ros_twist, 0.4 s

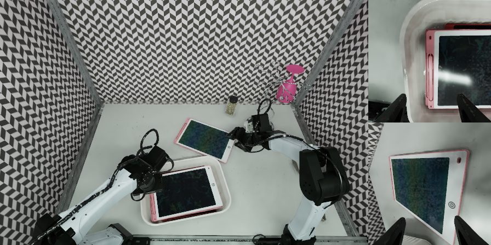R 436 -151 71, 45 51 -73, -28 -70 -66, 63. L 184 208 115, 18 4 -98, 20 -98 0, 62. Camera -120 75 882, 63 0 -77, 1 -100 0

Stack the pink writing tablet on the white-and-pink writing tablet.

right_twist: {linear: {x: -0.055, y: 0.046, z: 0.085}, angular: {x: -0.38, y: 0.13, z: 0.19}}
right_gripper: {position: 0.064}
left_twist: {linear: {x: 0.000, y: 0.000, z: 0.000}, angular: {x: 0.01, y: 0.00, z: 0.00}}
left_gripper: {position: 0.063}
